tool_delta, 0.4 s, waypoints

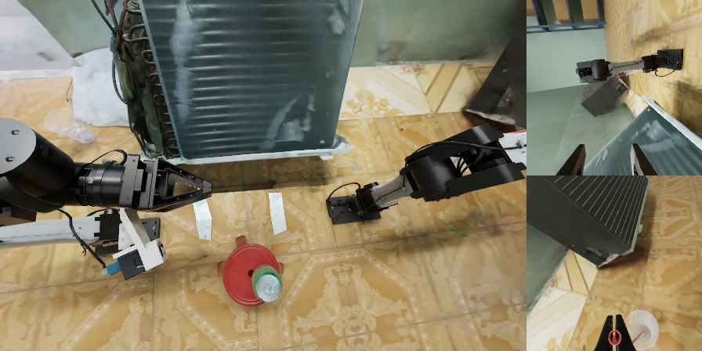R 767 350 273, 75 44 49, 39 30 -87, 5. L -69 292 76, 98 20 2, -20 98 9, 41. Camera 696, 7 94 33, 100 -7 0

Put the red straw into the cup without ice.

R500525513491501492495 L500500500500500500501
